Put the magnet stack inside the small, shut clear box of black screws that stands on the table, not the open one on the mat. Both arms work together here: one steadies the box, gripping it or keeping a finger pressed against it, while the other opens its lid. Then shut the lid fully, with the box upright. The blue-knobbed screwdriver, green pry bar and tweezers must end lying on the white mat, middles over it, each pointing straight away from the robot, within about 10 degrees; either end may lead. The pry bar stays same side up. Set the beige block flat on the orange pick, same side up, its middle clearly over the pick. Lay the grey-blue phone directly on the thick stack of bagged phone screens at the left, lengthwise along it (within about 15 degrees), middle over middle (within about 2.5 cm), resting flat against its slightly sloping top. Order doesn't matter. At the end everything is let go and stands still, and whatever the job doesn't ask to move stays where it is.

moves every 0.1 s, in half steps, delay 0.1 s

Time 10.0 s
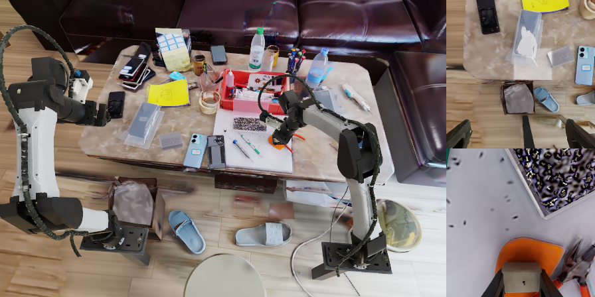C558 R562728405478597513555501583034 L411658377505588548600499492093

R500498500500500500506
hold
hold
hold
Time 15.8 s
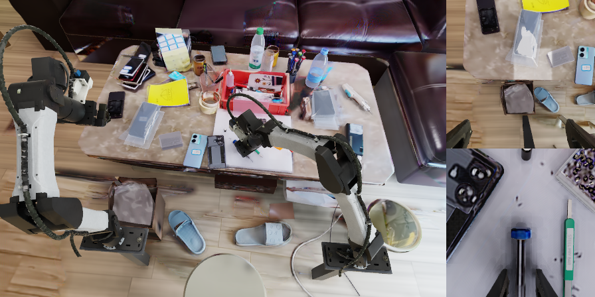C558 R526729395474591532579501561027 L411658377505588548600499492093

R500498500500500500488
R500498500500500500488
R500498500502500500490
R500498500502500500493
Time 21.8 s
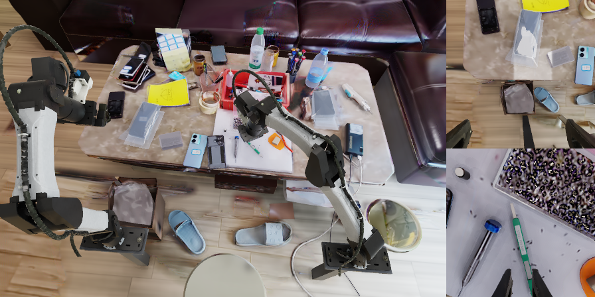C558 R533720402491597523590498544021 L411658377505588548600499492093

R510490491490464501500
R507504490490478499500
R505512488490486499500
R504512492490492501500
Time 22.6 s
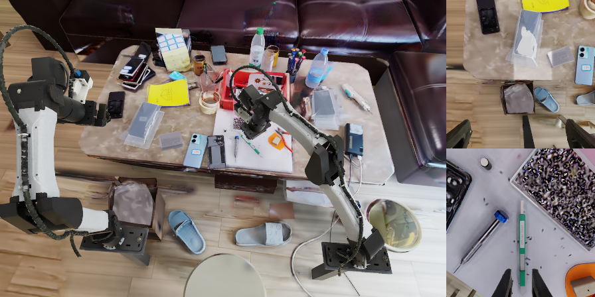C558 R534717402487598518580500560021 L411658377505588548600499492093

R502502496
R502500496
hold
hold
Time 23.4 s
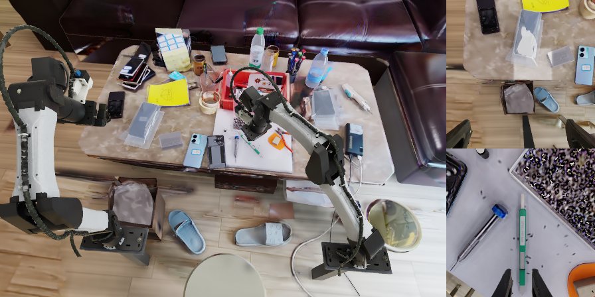C558 R535719401487598515580501560021 L411658377505588548600499492093

R496488504
R498498504504502502506
R498508502502502502506
R500530502
R498540504
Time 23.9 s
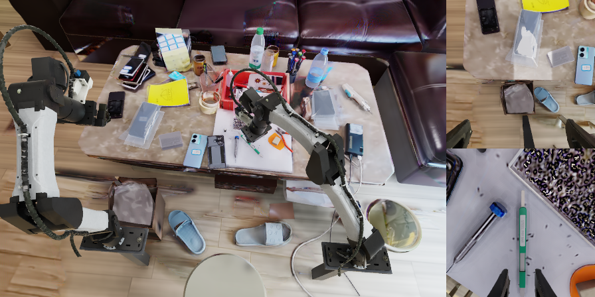C558 R536722400488598513580501560026 L411658377505588548600499492093

R494538508506502504500
R491528515508502506500
R487508519510502507500
R489504519510502505500
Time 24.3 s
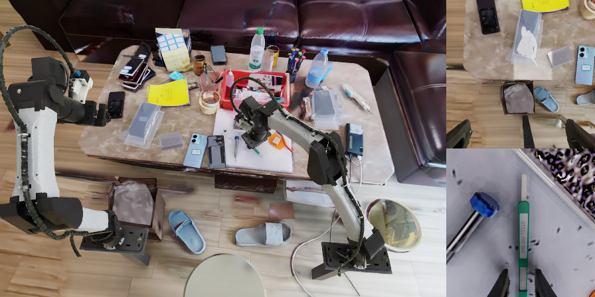C558 R537730399489599512580501560026 L411658377505588548600499492093

R491504515508502504500
R493504510506502504500
R494504508
R494504508
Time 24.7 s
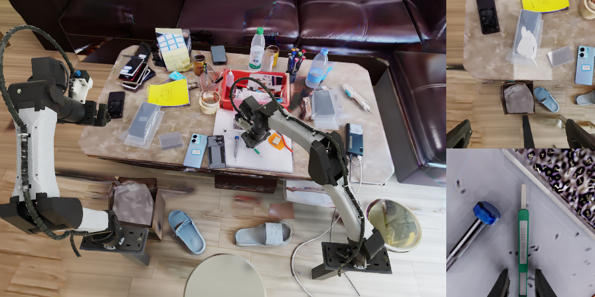C558 R536730400488598514580501560026 L411658377505588548600499492093

R494504508
R496504508
R496504506
R498504504
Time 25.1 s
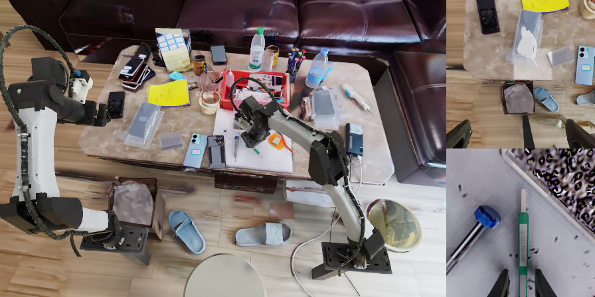C558 R535729401487598515580501560026 L411658377505588548600499492093

R500504502
hold
R502504498
R502504498
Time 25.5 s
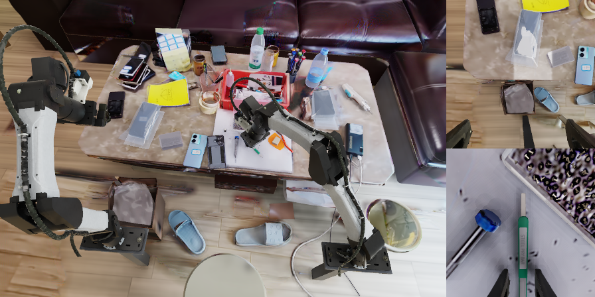C558 R535730401486598516580501560026 L411658377505588548600499492093

R502504498
R502504498
R502504498
R502504496
R502504498
R502502498498500498494
R502502498498500498494
R502502496498498498488
R500502498498498498488
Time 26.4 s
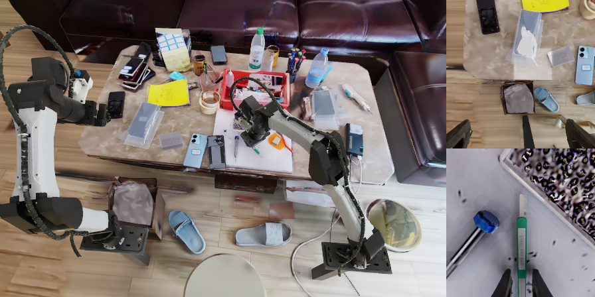C558 R535729402486598517580501560020 L411658377505588548600499492093

R500502498498498498490
R500502498498500498493
R500502500500500500495
R500502500500500500495
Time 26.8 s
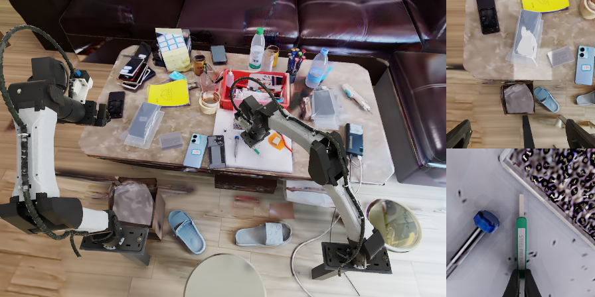C558 R535729402487598517580501560007 L411658377505588548600499492093

R502502500500500500495
R500502500500500500495
R500484498500500500504
R500466498500502500500
R502442496500512500500
R500424494500520500500
R501442486498542500500
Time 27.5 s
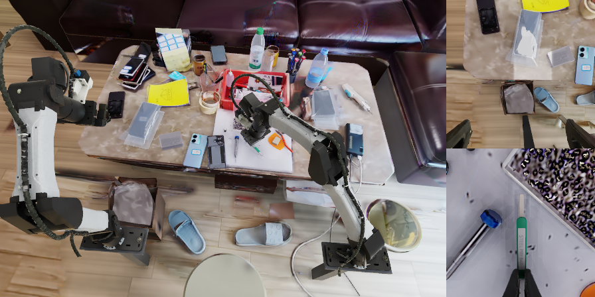C558 R535724402486598517581501558008 L411658377505588548600499492093

R503466478496562500500
R506494470494574498500
R504496470496582498500
R507498476498586498500
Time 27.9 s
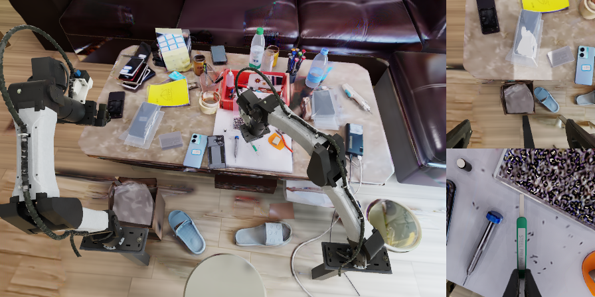C558 R534720399490598519594502535008 L411658377505588548600499492093

R507496482500586500500
R507520490502566500500
R506546496502544500500
R508556500502526498500
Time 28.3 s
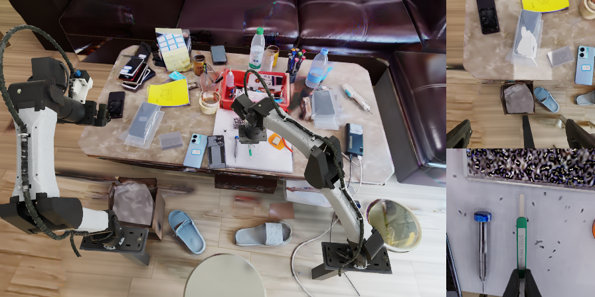C558 R534721396498598519600502501008 L411658377505588548600499492093

R502542506506516500500
R493516514510508503500
R493508514510506503500
R495500510508504502500
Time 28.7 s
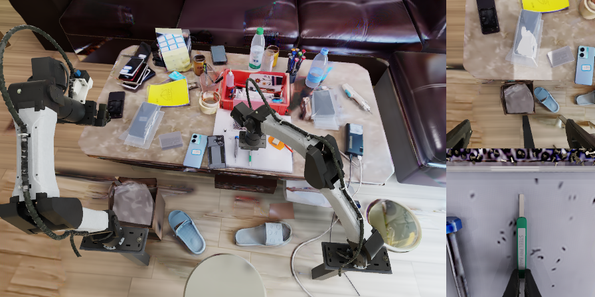C558 R535729395501598517600500493008 L411658377505588548600499492093

R496500506506502502500
R498500504
R498500504
hold
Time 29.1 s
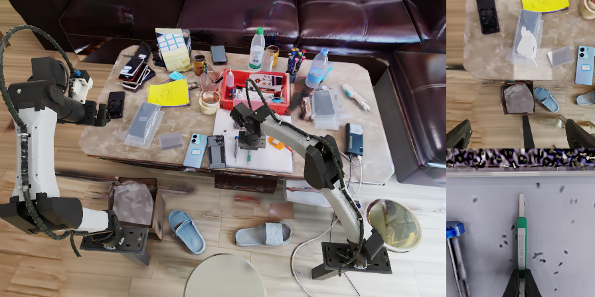C558 R535729395501598519600501493008 L411658377505588548600499492093

hold
hold
hold
hold
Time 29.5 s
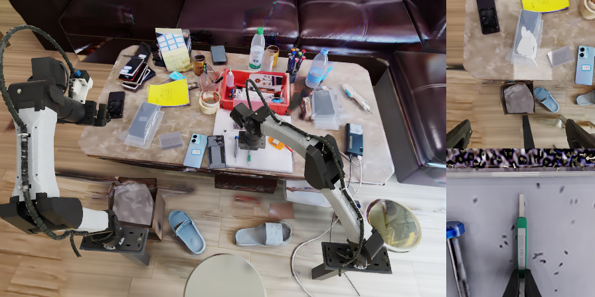C558 R534729395501598520600501492008 L411658377505588548600499492093

hold
hold
hold
R500498500500500500514
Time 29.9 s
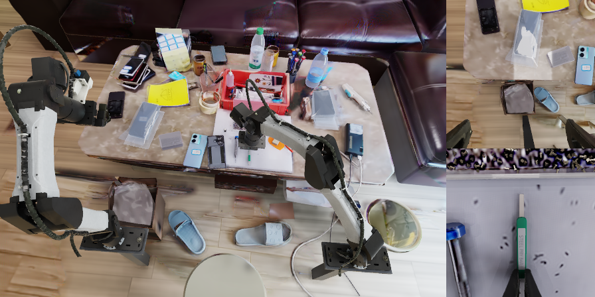C558 R534729396500598520600501492008 L411658377505588548600499492093

R500498500500500500514
R502498500500500500510
R504498496
R504498496
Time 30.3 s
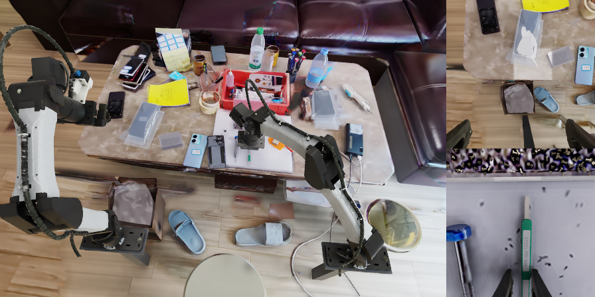C558 R533729396499598521600502492020 L411658377505588548600499492093

R504496496
R504482496
R504468496
R510434495
R516402497
R536402504502492500500
R564420502502484500500
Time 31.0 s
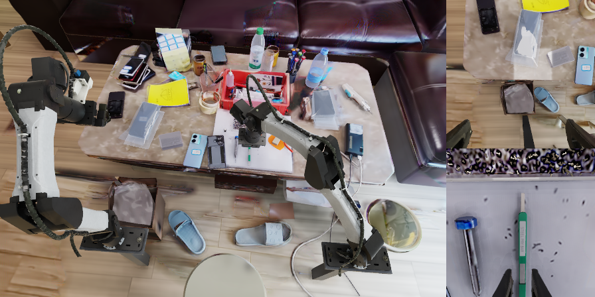C558 R534723395500598520600502493020 L411658377505588548600499492093

R594444503500480498500
R601456510502476502500
R601458522506468506500
R604462526508460508500
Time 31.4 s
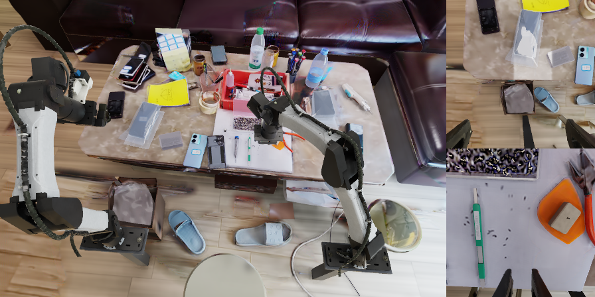C558 R551717394503599516600498498020 L411658377505588548600499492093

R620464529511454509500
R634464531513450509500
R642472532513446509500
R642478534514442507500
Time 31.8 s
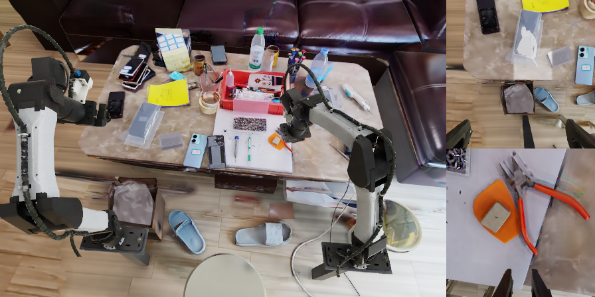C558 R575715395499599515599499513020 L411658377505588548600499492093

R640490532514440507500
R640498528512438507500
R632502529512440507500
R624502527512440505500
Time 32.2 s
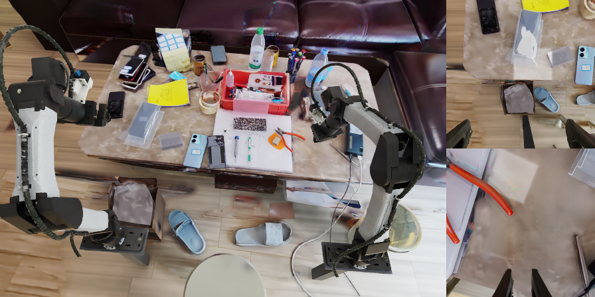C558 R603717397494599515595500532020 L411658377505588548600499492093

R596502525512446505500
R575508520510450505500
R545508520508460506500
R527510519506468506500
